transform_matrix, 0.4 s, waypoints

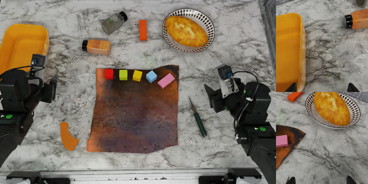R 315 -264 123, 82 25 -52, 38 -91 15, 60. L 341 286 125, 80 -6 -59, -20 -96 -17, 61. Camera 4 3 863, 36 -2 -93, -1 -100 2
right matrix: 0.432 0.379 0.818 0.315 0.320 -0.913 0.254 -0.264 0.843 0.152 -0.516 0.123; gripper: 0.060
left matrix: 0.562 -0.203 0.802 0.341 -0.257 -0.964 -0.063 0.286 0.786 -0.171 -0.594 0.125; gripper: 0.061

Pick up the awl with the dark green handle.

right matrix: 0.399 0.797 0.454 0.256 0.566 -0.604 0.562 -0.218 0.722 0.033 -0.691 0.142; gripper: 0.059
left matrix: 0.421 -0.772 0.476 0.267 -0.561 -0.634 -0.533 0.212 0.713 -0.043 -0.700 0.152; gripper: 0.060
